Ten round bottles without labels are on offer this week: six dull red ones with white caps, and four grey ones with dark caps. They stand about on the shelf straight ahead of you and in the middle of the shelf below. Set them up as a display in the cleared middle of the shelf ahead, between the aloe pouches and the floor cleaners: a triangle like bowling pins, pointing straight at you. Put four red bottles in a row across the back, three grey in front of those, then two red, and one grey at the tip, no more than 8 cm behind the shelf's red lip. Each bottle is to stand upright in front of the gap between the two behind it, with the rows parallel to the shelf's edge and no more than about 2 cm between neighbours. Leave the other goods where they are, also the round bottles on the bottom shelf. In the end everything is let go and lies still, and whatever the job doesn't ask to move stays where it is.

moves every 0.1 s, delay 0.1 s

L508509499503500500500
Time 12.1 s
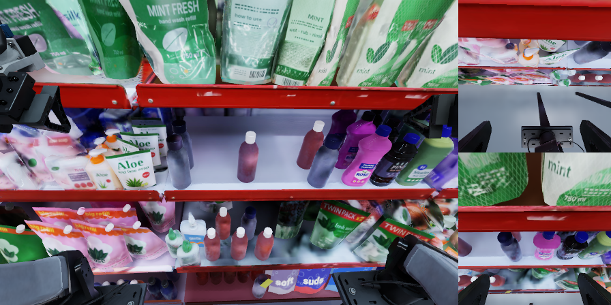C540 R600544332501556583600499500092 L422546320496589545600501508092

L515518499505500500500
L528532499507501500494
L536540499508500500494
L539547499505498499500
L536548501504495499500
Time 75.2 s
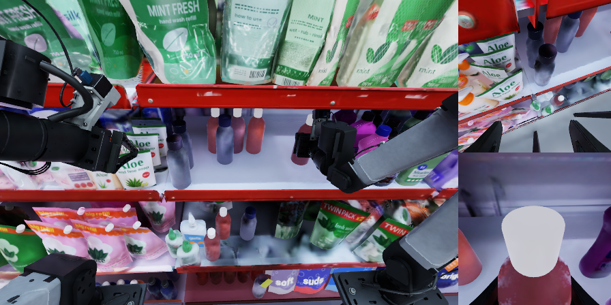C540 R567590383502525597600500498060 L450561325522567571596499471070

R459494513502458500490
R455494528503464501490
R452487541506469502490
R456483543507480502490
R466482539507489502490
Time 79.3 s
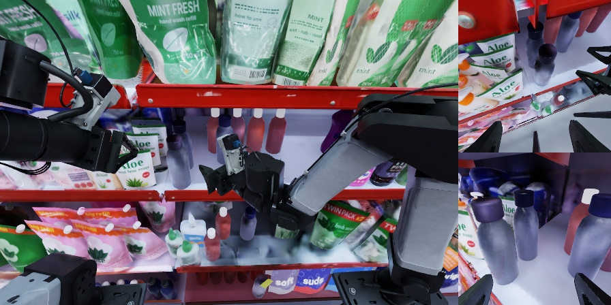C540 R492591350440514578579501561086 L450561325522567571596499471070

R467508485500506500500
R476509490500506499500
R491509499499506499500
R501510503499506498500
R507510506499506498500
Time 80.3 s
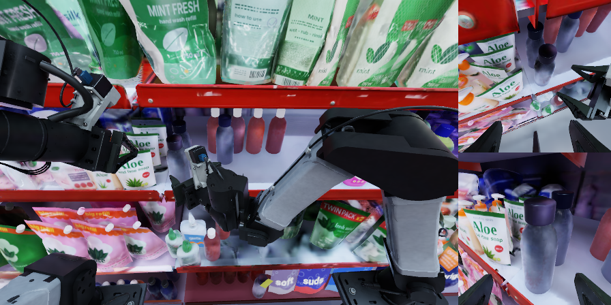C540 R477593342441512580581501559086 L450561326522567571596499471070

R504504502
R502503501
R502503501
R501503500
R501502500
R501502500
R501502499
hold
hold
R501502500
hold
hold
R501502499
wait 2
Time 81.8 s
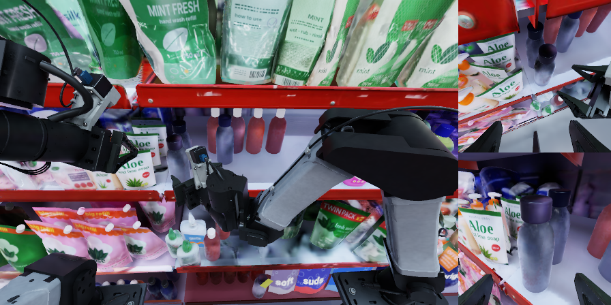C540 R478593343443513581582501558086 L450561326522567571596499471070

hold
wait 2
R492501513
R485503527
R476502537501501501500
R471494542502500503500
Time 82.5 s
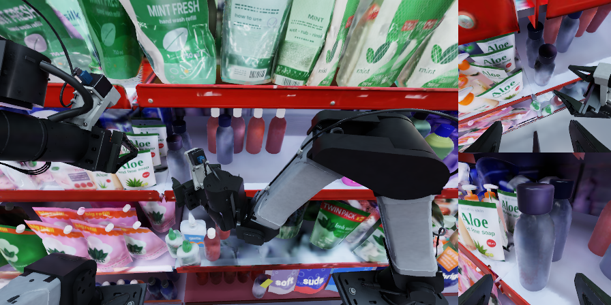C540 R476598348444516582583499556086 L450561326522567571596499471070

R472489534502499503500
R476488527502498503500
R484487517502498503500
R489488511502499502500
R493489507
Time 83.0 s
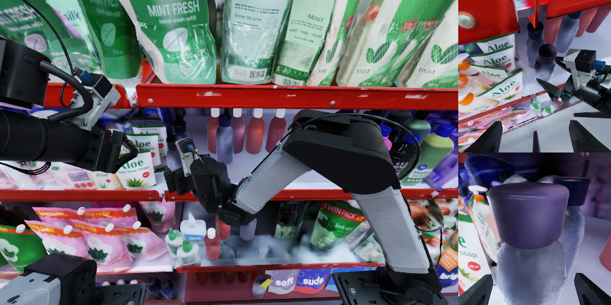C540 R469598356444515581582501557086 L450561326522567571596499471070

R493488507502500502500
R494489507502500502484
R494488506502500502484
R496491505502500501492
R498495504
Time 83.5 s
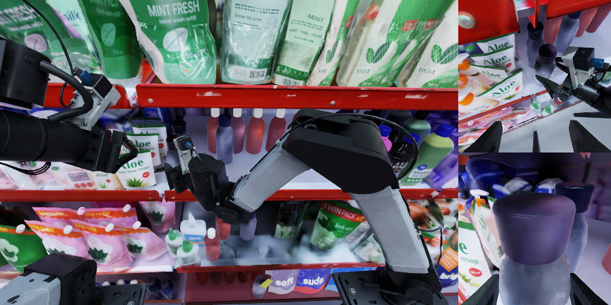C540 R468597357444514581582501557070 L450561326522567571596499471070

R499497502
R500499501
hold
hold
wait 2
R500500500500500501478
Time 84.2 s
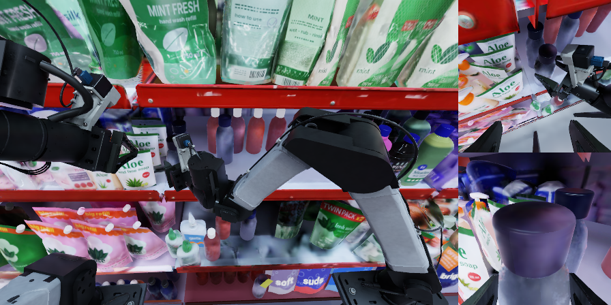C540 R467596358444513582582500557070 L450561326522567571596499471070

R500500500500500501478
R500500500500500500488
R501500500500500500489
R500500500500500501489
R501484500
R501468501
R509457498501501501490
R518446495503501504490
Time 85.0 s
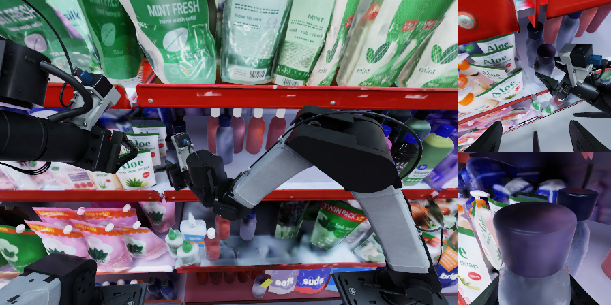C540 R467595358443516581582498558060 L450561326522567571596499471070

R539446498506504507490
R556446503508506509490
R571453511507509509490
R578463514506510508490
R580471515504511507490
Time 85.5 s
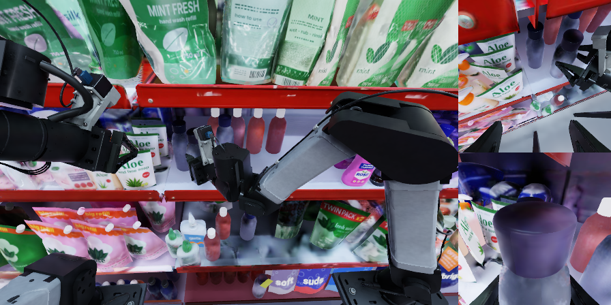C540 R485590360449515584585497552060 L450561326522567571596499471070

R579475514503510506490
R579481515503510506490
R579485515503510507490
R560490530503508506490
R541492543503505505490
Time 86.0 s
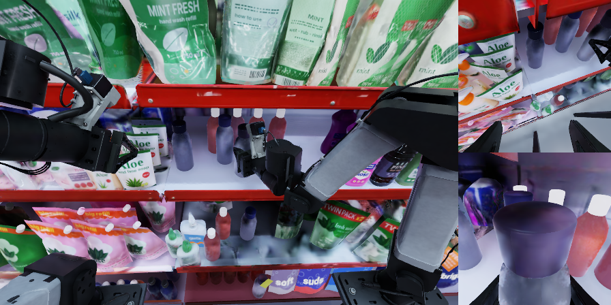C540 R520593370465517592593497536060 L450561326522567571596499471070

R507487545504500506490
R480487542504496505490
R471483531505494505490
R478486522505495505490
R489493512504498504490
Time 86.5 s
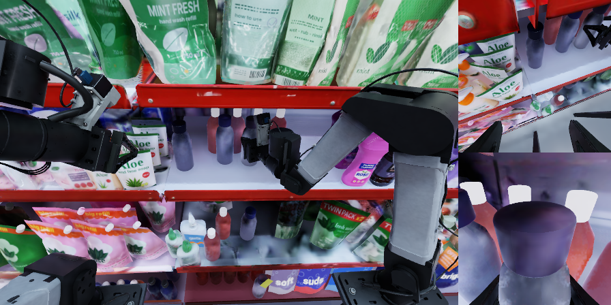C540 R522595387467517593594499533060 L450561326522567571596499471070

R494499506504499503490
R496499501503499502490
R497498500
R498498500
R498498500
